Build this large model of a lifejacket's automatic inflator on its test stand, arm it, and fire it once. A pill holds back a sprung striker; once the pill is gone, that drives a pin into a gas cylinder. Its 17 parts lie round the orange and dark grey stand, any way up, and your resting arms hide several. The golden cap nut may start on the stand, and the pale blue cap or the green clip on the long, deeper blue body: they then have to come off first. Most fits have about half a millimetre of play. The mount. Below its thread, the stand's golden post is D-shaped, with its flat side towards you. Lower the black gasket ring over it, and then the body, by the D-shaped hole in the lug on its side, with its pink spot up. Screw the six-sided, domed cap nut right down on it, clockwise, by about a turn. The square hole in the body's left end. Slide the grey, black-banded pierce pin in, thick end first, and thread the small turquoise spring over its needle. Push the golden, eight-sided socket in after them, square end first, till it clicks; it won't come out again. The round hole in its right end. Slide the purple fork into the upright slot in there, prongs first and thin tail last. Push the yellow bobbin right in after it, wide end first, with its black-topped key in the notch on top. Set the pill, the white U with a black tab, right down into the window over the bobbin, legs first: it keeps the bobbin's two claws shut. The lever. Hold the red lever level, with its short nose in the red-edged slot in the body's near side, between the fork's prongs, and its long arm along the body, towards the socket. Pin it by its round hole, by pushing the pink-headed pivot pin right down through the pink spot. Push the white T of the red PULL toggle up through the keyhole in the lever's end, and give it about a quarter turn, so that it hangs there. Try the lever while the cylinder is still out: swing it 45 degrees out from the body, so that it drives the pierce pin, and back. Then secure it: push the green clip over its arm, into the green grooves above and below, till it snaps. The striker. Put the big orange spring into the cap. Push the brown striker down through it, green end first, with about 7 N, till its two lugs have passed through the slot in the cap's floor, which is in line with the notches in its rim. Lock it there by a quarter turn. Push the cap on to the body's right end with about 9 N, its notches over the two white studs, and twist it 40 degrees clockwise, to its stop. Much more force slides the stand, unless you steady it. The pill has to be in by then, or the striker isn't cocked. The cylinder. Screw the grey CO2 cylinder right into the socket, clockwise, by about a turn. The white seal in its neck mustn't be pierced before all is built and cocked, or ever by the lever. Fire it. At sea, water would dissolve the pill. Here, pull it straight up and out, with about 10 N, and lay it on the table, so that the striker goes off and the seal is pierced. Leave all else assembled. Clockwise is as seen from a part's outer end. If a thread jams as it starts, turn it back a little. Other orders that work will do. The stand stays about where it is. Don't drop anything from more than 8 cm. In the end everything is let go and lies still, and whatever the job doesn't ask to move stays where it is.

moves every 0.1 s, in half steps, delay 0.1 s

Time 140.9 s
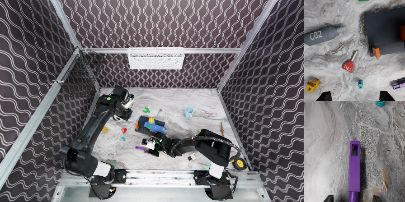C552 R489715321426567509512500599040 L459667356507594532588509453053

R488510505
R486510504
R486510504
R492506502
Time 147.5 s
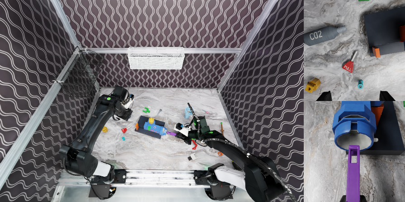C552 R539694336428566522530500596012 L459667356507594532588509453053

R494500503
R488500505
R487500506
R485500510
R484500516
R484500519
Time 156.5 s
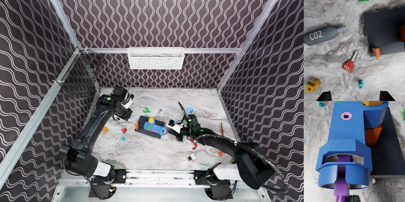C552 R529695342424561523531502595000 L459667356507594532588509453054

R527494486508496514500
R523496488506496510500
R515498486504498505524
R509502484503500502524
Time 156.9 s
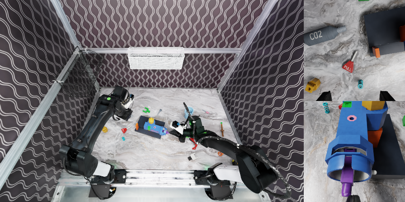C552 R530693340420555523529502596003 L459667356507594532588509453054

R505506480503500499517
R507510483
R512510491
R515510497498506499500
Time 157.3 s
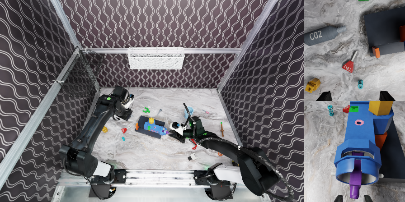C552 R529692339419554522526500596022 L459667356507594532588509453054

R515512497498506499500
R515512497499506497500
R515512497499506497500
R514508499
R511506502
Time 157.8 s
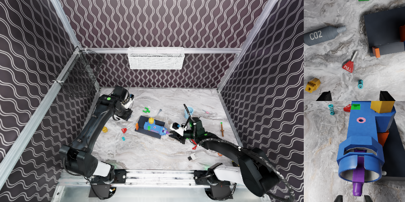C552 R530693337419554522526501596022 L459667356507594532588509453054

R509504505
R507506504
R506504506
R502504504
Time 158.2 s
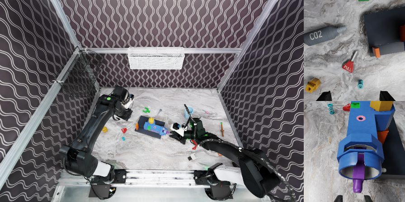C552 R531694337419554523527500596022 L459667356507594532588509453054

hold
hold
hold
hold
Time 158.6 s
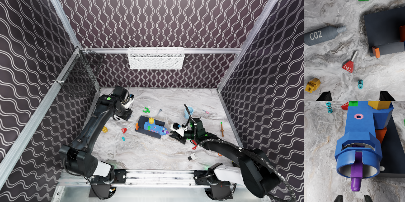C552 R531694338420554524528500596022 L459667356507594532588509453054

R494500503
R490500506
R486500508
R482500510500502500500
R479498513
R476494514
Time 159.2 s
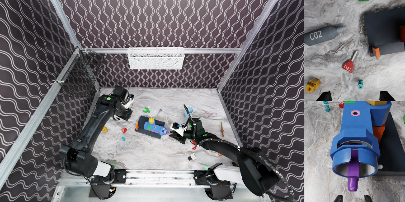C552 R530695338421556524530501595022 L459667356507594532588509453054

R480492514
R483486513
R486482512505500503478
R485482510505498503478
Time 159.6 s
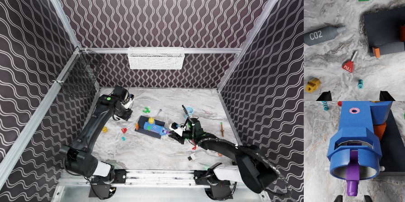C552 R530696339421556525531502595015 L459667356507594532588509453054

R485482510505498503491
R486482508505498503500
R489486507
R492492505
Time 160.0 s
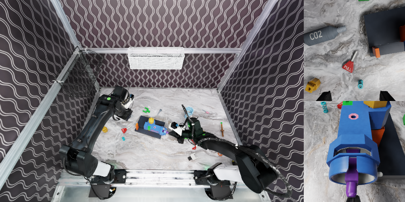C552 R529695340421556525531501595000 L459667356507594532588509453054

R495492504
R495492504
R496492502
R496492502
R496494502
R496494502
R496494502
R496494502
R496494502
R498494503
R498494503
R499494502
R499494502
R499494502
R499494502
R499494502
R499494502
R499494502
R499494502
R499494502
R497496501
R499496502
R499496502
R499496502
R497496501
R527496493503500499516
R557496485501504498516
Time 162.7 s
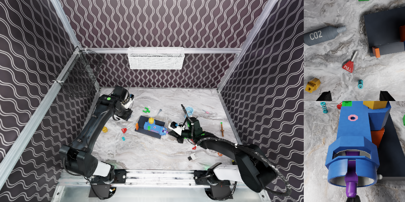C552 R528695340421556525531501595003 L459667356507594532588509453054

R563498479501502498512
R577526459490508489517
R591570440473514479517
R595594433463518476509
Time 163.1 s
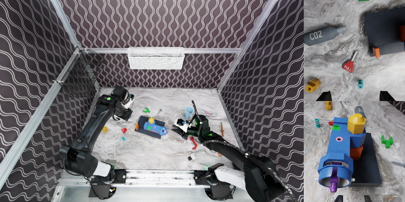C552 R536683343418545536534488593025 L459667356507594532588509453054

R601598431461520475517
R601602431459520476517
R592602431455518478509
R589604427453518482517
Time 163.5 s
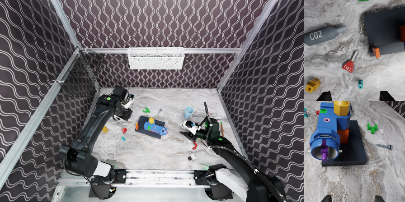C552 R550683342426548547545484588044 L459667356507594532588509453054

R587604423454516484517
R582602423454516487509
R578600423454516492500
R573600422452514495500
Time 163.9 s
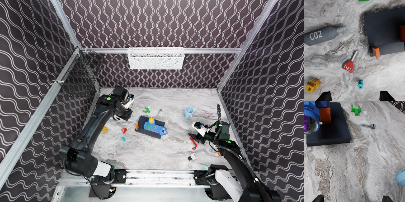C552 R567686341437554556556482581060 L459667356507594532588509453054

R572596421452514499500
R567592426454514503500
R560580433458514508500
R553566441463514511500
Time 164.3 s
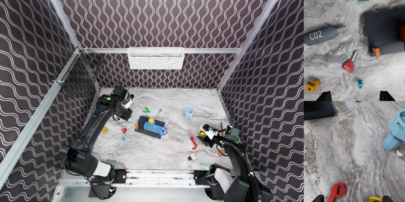C552 R584694339448561560566484573060 L459667356507594532588509453054

R544560449469514514500
R532558454469512517500
R516556456470510519500
R507550460472510521500
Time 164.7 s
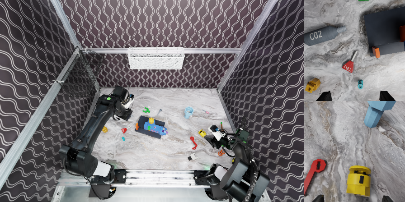C552 R596698339455563563573485567060 L459667356507594532588509453054

R497542461476508521500
R491540464476508521500
R485540466475506523500
R480540467474506524500
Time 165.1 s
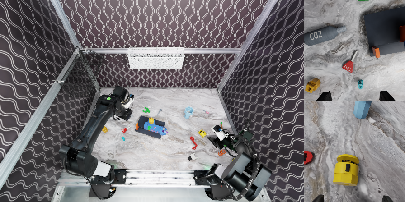C552 R601700340458563565575484564060 L459667356507594532588509453054

R480540467474508524500
R479540465473508526500
R479540465472510528500
R477542464472510528500
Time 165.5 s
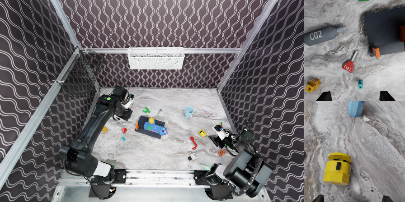C552 R604701342460563567576482562060 L459667356507594532588509453054

R472540460472508528500
R467538457472506528500
R464538455471506529500
R462538454471504529500
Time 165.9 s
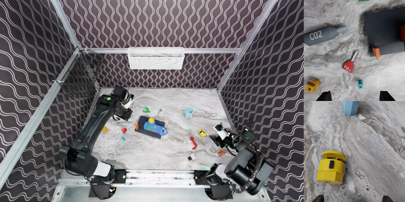C552 R605701342461562568577482561060 L459667356507594532588509453054

R462538454469504528500
R460538453469504528500
R462534454470504527500
R464530458474504524500
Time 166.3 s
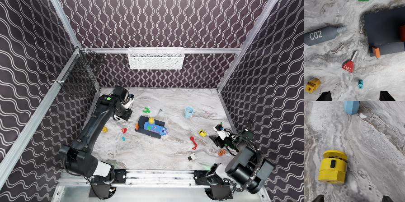C552 R605702342460563566578486561060 L459667356507594532588509453054

R467528462476502521500
R470522468481502517500
R479514476487500511500
R486508485491500507500
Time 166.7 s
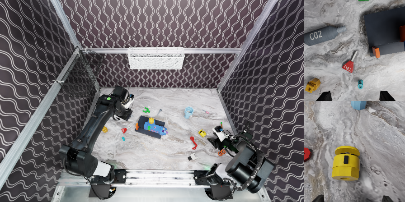C552 R602705338456564562580496560060 L459667356507594532588509453054

R493504491
R498502496
hold
hold
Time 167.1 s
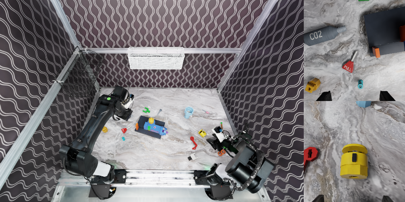C552 R600706337454565560580500560060 L459667356507594532588509453054

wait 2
R495508509
R488516516499500497500
R486522524
R489522531
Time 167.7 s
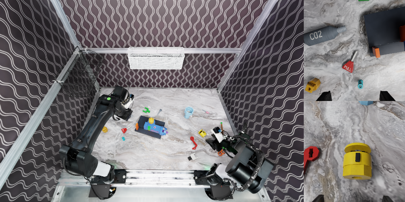C552 R598708337453566559579501561060 L459667356507594532588509453054

R496520535501504498500
R500518532501506498500
R503512530504506498500
R503510527504504498500
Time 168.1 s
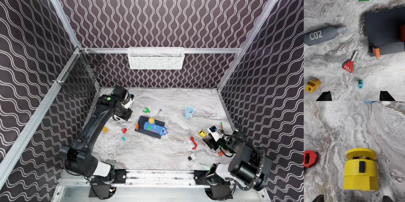C552 R596711340454566558579502561060 L459667356507594532588509453054

R502510524
R500508523
R498510522
R497510524
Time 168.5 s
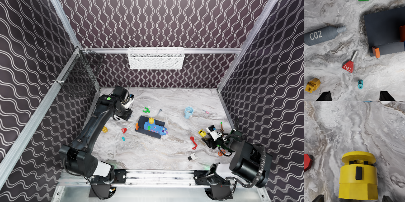C552 R595713342454567559580502560060 L459667356507594532588509453054

R500506521
R503502518
R505498515504502498500
R505500512
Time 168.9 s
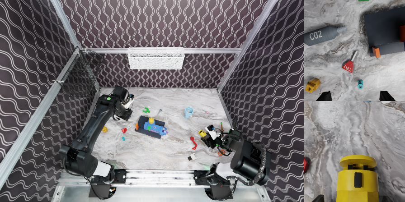C552 R595714343454567559580502560060 L459667356507594532588509453054

R503500511
R503500511
R502498508
R502496508
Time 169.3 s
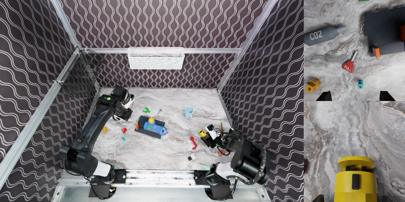C552 R595714344454567559580502560060 L459667356507594532588509453054

R503498506
R502498504
hold
hold
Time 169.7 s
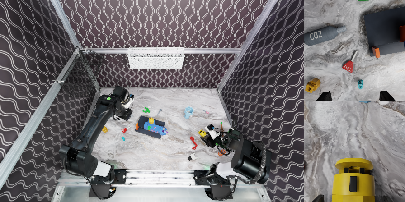C552 R595714344455566560580501560060 L459667356507594532588509453054

hold
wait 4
R502498501503500499460
R502498501503500499460
R501498503501500498460
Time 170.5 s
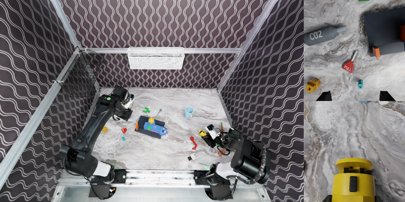C552 R595714344455566560580501560038 L459667356507594532588509453054

R499498502501500498463
R501498503503500499462
R502498501503500499462
R500478500
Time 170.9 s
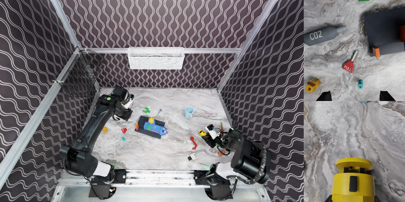C552 R595714345455566560580501560038 L459667356507594532588509453054

R498456499
R471446494500490500490
R444448488499482502490
R423464478492476505490
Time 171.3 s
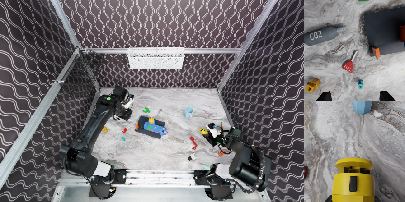C552 R593706346454565561577495563038 L459667356507594532588509453054

R413478470489474507490
R415482471490474506490
R413482474491474504490
R441486482494484503490
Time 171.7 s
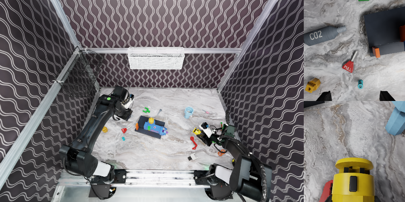C552 R580703343445565552567497574038 L459667356507594532588509453054

R443486483494484503490
R437484484495482501490
R421478481495476501490
R442480489497482501490
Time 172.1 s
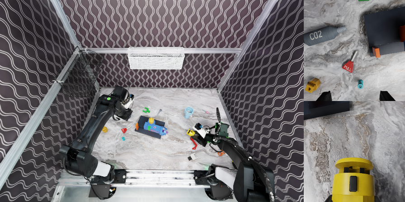C552 R566701339437566541554499584038 L459667356507594532588509453054

R445478491497484501490
R439478490497484501490
R424474488497478501490
R444478493499484502490
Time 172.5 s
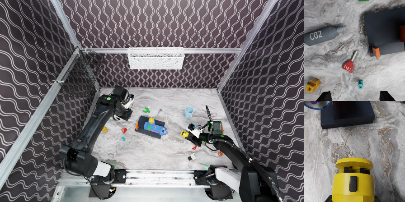C552 R555698337432566532542500591038 L459667356507594532588509453054

R454478499500488500490
R458484501500490500490
R454484499500488500490
R460484502500490500490
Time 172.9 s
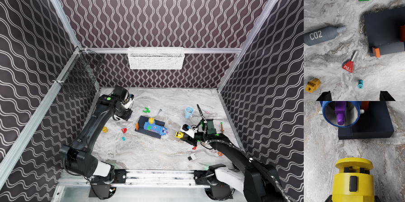C552 R547696335429566525534500594038 L459667356507594532588509453054

R473486507502494501490
R477486512
R479488513
R477488515
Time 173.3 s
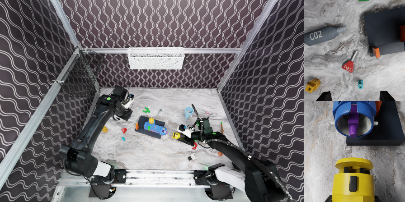C552 R543696334429567522530501595038 L459667356507594532588509453054

R478486517503500502490
R479486520
R477486519
R481486517506500501490
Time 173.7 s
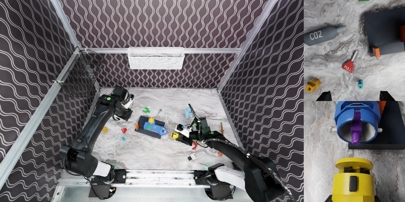C552 R540696335429567520529502596038 L459667356507594532588509453054

R486488515506500501490
R493488517505502503490
R494488515505502503490
R495488513505502503490
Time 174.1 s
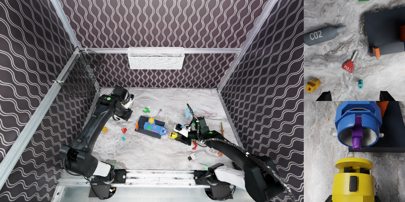C552 R539695335429567520529502596038 L459667356507594532588509453054

R495488513
R496490511
R495492509
R498496503
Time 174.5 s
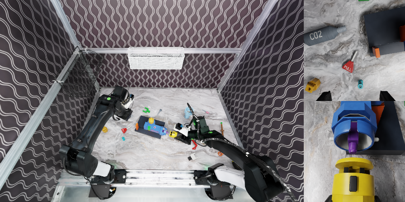C552 R539694337428566522530500595038 L459667356507594532588509453054

hold
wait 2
R496500500
R493498500499498497490
R489496503
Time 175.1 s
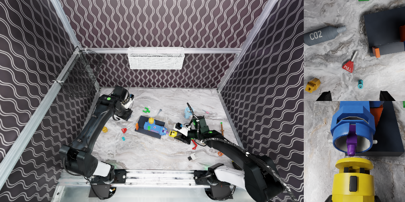C552 R538694337428566522530500595038 L459667356507594532588509453054

R489496503
R494502499
R499506497
R501504498
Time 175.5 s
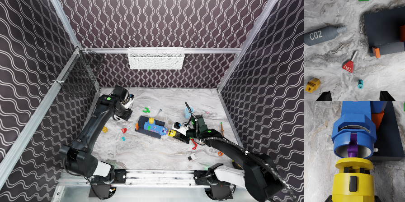C552 R537693337428566522529499596038 L459667356507594532588509453054

R501504498
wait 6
R499504497
R499504497
R501504498
hold
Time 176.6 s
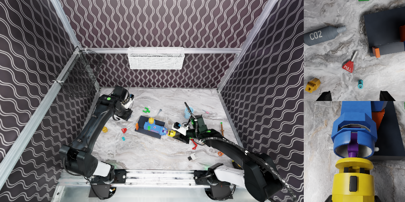C552 R536693337429567522529500596038 L459667356507594532588509453054

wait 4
R496502502
R493500508
R493500508
R488492509504500500490
R483486513508500502490
R482486510505500503490
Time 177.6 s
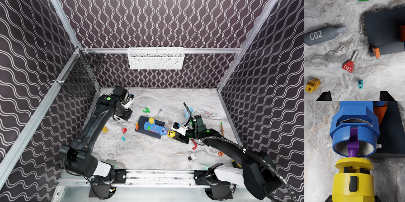C552 R536695337430568520529501596038 L459667356507594532588509453054

R484490507
R489490507
R490488508
R495490509
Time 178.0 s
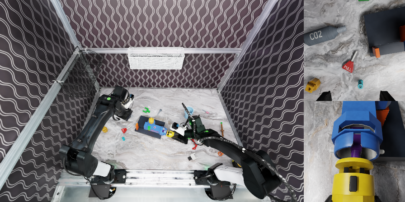C552 R534695337429568521529501596038 L459667356507594532588509453054

R496490507
R494490506
R494490506
R494490506
R497492505
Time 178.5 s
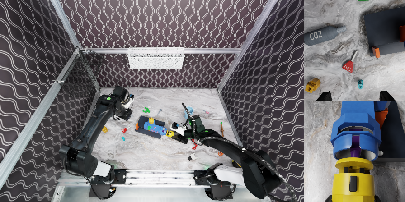C552 R534695337429567521529501596038 L459667356507594532588509453054

R497492505
R498494503
hold
hold
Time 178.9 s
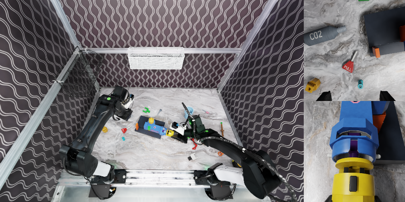C552 R534694338429567522529500596038 L459667356507594532588509453054

R496500502
R491498507
R491498507
R490498508
R489496510502502501490
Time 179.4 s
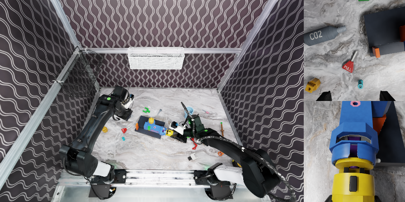C552 R532694338429567521528500596038 L459667356507594532588509453054

R486498512
R484498511
R487498511
R487498511
